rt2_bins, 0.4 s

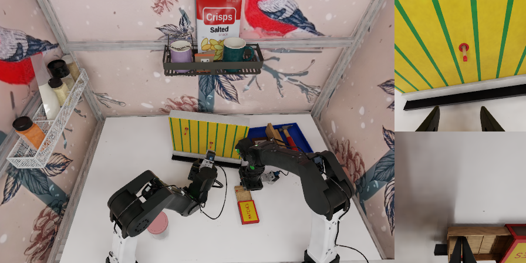R 310 -137 21, -5 8 -100, -99 -13 4, 3. L 389 32 93, 94 -14 -32, -22 -95 -23, 50. Camera -121 64 888, 65 0 -76, -2 -100 -1

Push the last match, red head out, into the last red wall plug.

0 104 147 175 120 123 178 255 72 125 134 112 138 44 192
